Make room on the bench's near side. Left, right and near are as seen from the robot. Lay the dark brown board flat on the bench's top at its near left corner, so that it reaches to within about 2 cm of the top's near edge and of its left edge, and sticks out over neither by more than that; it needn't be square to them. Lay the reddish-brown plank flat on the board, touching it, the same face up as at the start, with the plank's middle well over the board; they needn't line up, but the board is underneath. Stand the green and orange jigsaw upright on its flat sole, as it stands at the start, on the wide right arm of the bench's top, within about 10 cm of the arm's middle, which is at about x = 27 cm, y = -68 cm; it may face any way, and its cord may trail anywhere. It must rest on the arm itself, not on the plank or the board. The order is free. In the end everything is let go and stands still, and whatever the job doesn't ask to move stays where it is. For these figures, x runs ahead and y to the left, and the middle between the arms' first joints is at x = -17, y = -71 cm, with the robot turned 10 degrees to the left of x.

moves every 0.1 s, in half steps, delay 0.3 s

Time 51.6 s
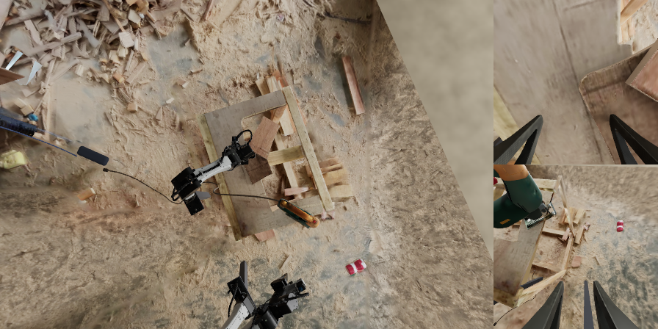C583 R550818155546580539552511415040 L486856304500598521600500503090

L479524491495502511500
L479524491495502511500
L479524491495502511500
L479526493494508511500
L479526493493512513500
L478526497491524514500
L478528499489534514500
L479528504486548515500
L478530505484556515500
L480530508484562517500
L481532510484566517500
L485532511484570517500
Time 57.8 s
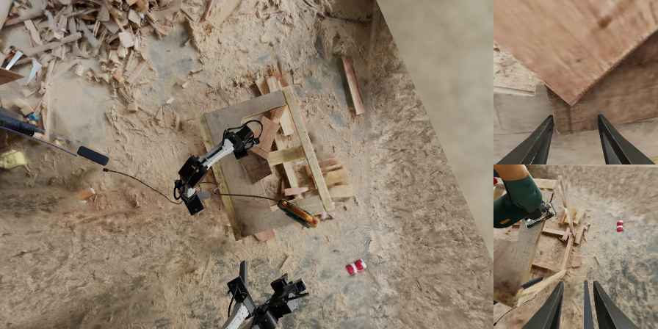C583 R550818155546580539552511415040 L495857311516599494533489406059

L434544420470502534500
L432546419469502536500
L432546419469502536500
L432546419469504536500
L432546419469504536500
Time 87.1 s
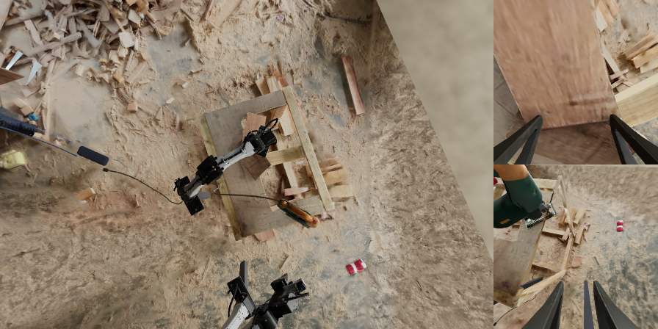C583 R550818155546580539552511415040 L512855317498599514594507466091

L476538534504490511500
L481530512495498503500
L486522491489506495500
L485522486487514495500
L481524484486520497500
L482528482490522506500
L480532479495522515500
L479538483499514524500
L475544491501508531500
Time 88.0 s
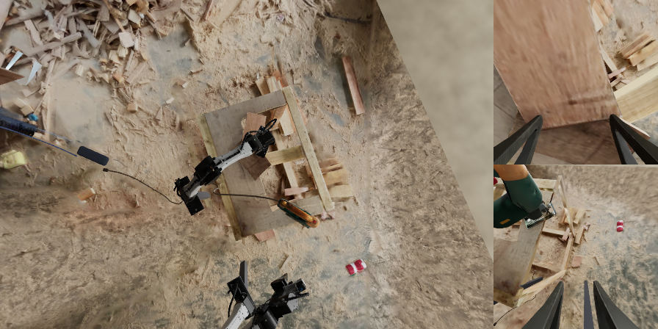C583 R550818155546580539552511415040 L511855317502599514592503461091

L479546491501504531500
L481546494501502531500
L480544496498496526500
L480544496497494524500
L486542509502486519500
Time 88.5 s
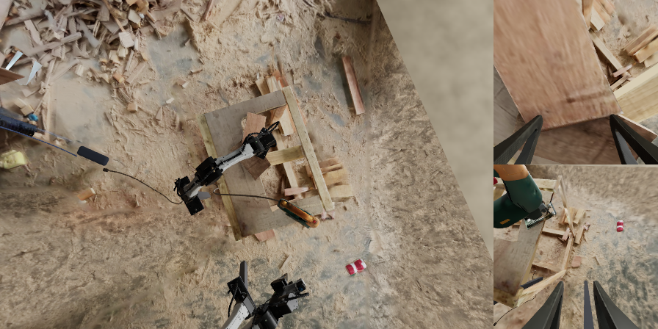C583 R550818155546580539552511415040 L512855316498598517589510456091

L489538524507478514500
L484538533505470513500
L477538538503464513500
L474538541503460513500
L469538546504456511500
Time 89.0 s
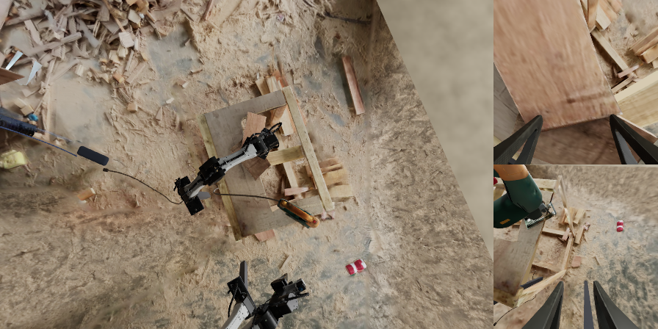C583 R550818155546580539552511415040 L512855317492598519590515458091

L465538546504454511500
L463538547501454513500
L459538546501454515500
L460538544501454515500
L455538537500464516500
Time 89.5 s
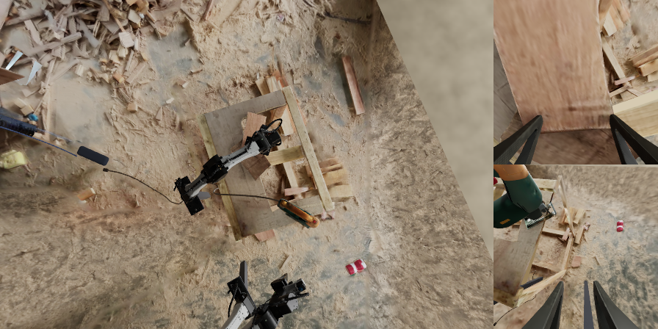C583 R550818155546580539552511415040 L514856320490598518596514478091

L455538535499466516500
L453540535499466516500
L453540535499466516500
L452540532498466518500
L451540528496470518500
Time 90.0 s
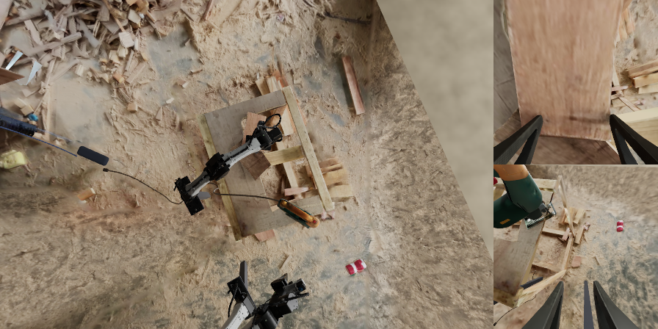C583 R550818155546580539552511415040 L514856324488598517599513493091

L451540526496476518500
L452540522496480518500
L453540520496484520500
L453540520496486520500
L453540518496488520500
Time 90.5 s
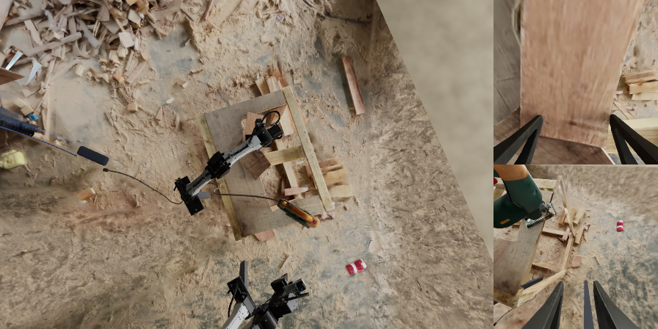C583 R550818155546580539552511415040 L514856326488598516599511505091

L453540518496488520500
L453542518496488520500
L453540518496488520500
L453540518496488520500
L471532518498490510500
L490522518498492500500
L502514517500494490500
L515506518501494484500
L522504513510498484500
L531502507518502485500
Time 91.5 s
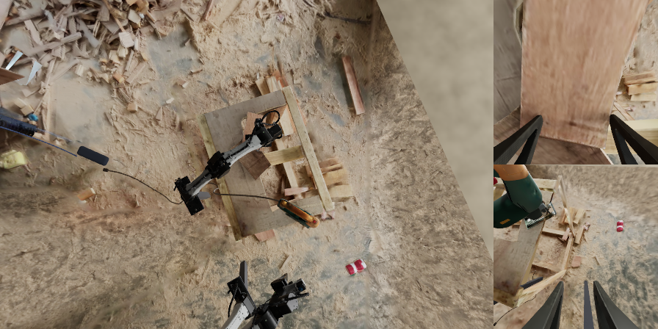C583 R550818155546580539552511415040 L514856326488598516599511507091

L531504507521504488500
L531506507524504491500
L531510507526504495500
L531514507525502497500
L527520506518502502500
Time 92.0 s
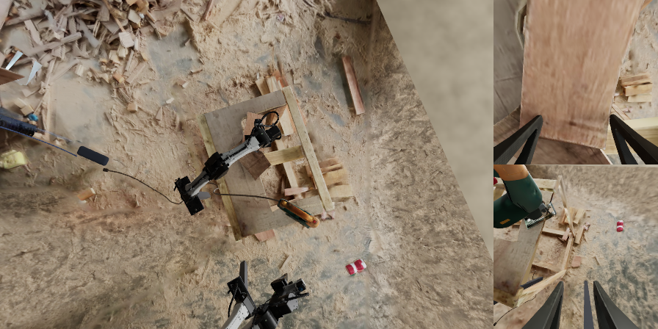C583 R550818155546580539552511415040 L514855326490597522599509506091

L521524505513500505500
L514528503508498508500
L505532505508498512500
L503534505507496516500
L503536505506496518500
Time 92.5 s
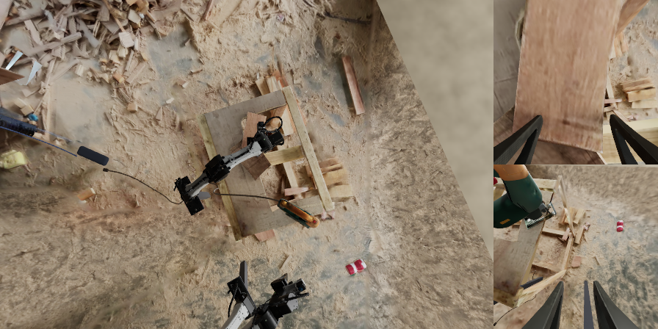C583 R550818155546580539552511415040 L516856326489594531599511503091

L501536504508496520500
L499538504508498518500
L499536504507496516500
L499536504503496513500
L499534504502494511500
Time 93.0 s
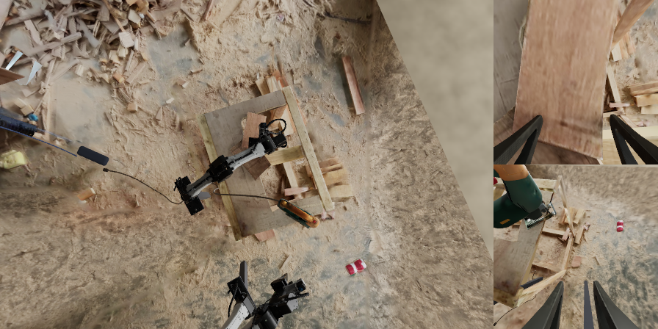C583 R550818155546580539552511415040 L517857326481592535598520502091

L499534504500496508500
L499534504501496506500
L499532504501496504500
L499532504501496504500
L499532504501496504500
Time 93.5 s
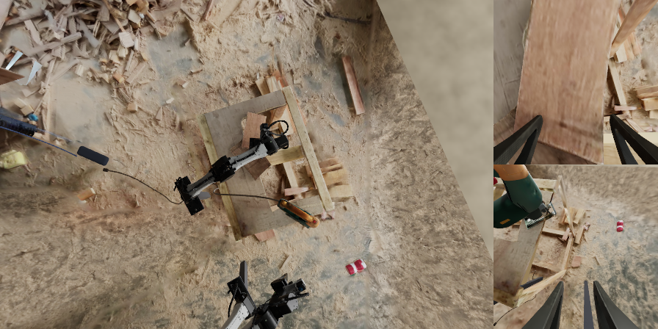C583 R550818155546580539552511415040 L517857326477590536597523503091

L499532504501496504500
L499532504501496504500
L487528501500496510500
L476524497500496516500
L469516499500496516500
L465508502501496515500
L452510504499494516500
L439512507496494518500
L436512502492494517500
L429514499488496518500
L423514495484496517500
L419516495482494517500
L419516495482492517500
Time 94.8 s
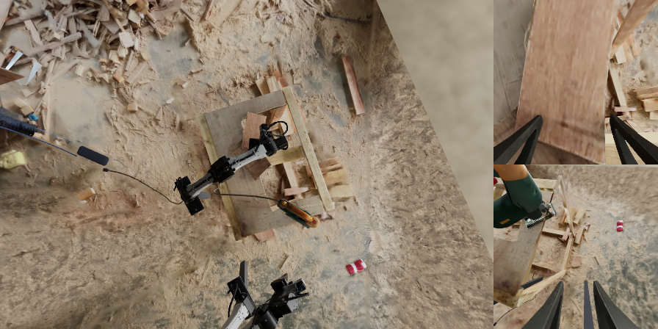C583 R550818155546580539552511415040 L516857325478590538597523502091

L419518495482492515500
L415518494482492517500
L413520493482490518500
L421520497483490521500
L423520497485492521500
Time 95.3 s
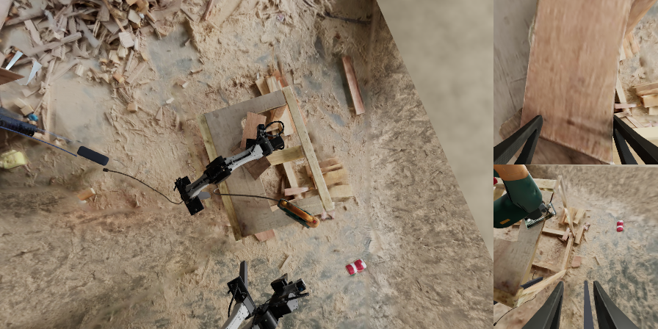C583 R550818155546580539552511415040 L512856324481591536598521500091

L419518496485492521500
L417518496485492521500
L419518496485492521500
L423518497486492519500
L425518498487492520500
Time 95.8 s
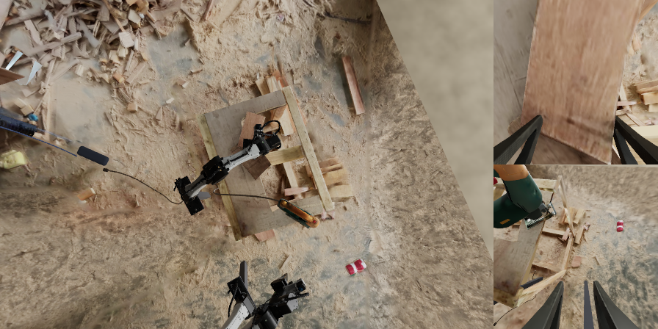C583 R550818155546580539552511415040 L508856323481593533598520500091

L429516499487490520500
L434516500489490520500
L434516500489490520500
L434516500489490520500
L434518500489490520500
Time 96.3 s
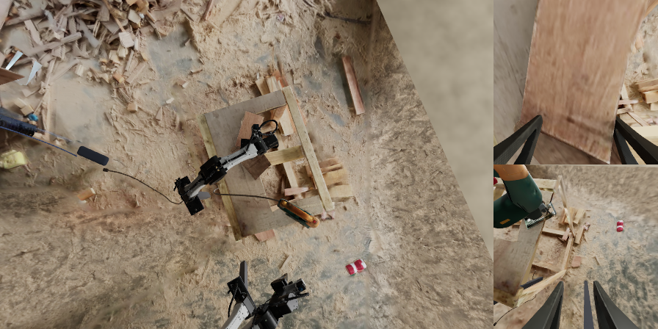C583 R550818155546580539552511415040 L506856323481593532598520499092

L434516500489490520500
L434516500489490520500
L434516500489490520500
L434518500489490520500
L437502496495494523500
L442488495503498525500
L435488496501496525500
L429488497499496524500
L423488495497496522500
L419488496495494521500
L415490494493494521500
L416492492489494520500
L414490489490494518500
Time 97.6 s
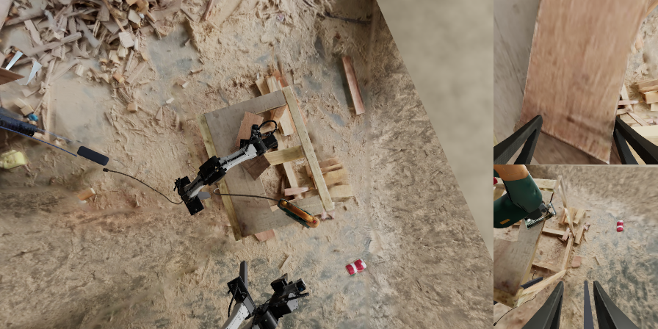C583 R550818155546580539552511415040 L504856322481593532598520499092

L414490489490496518500
L415490487490496518500
L417490488490496518500
L419488488490496516500
L419488486490496516500
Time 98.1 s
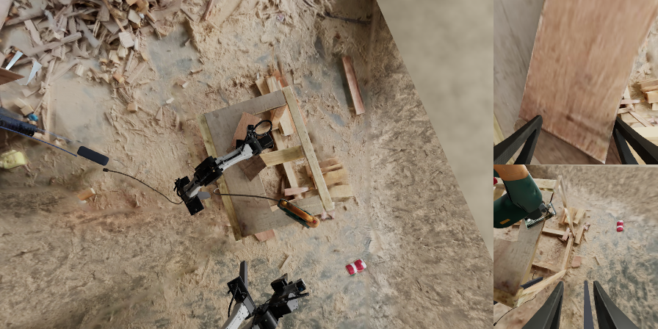C583 R550818155546580539552511415040 L499856322481593530598520501092

L421488487490498516500
L423488487490498516500
L435488490493498515500
L437488490493498515500
L436488492493498515500
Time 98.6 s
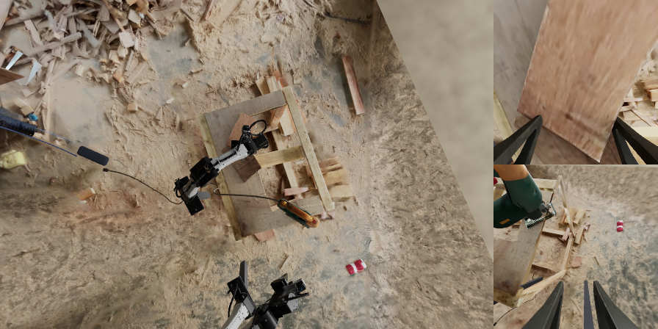C583 R550818155546580539552511415040 L493856320480594527598520501092

L436488492493498515500
L434486492493498515500
L435488490493496515500
L437488490495496515500
L441488491495498515500
